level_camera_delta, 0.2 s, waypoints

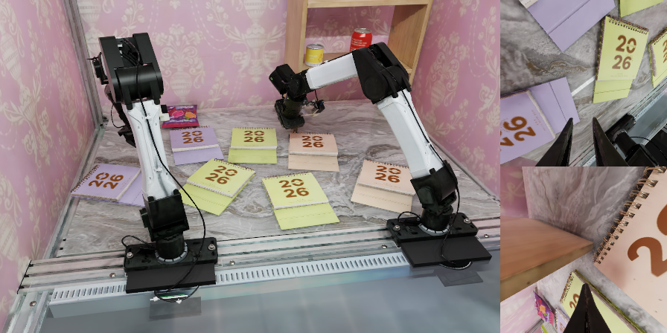R 121 605 1167, -8 82 56, 31 56 -77, 0. L -258 549 905, 37 93 -5, 85 -36 -38, 28. Camera 657, 0 55 83, 100 0 0

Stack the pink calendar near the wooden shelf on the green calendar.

R498511499500499500500 L500500500500500500501
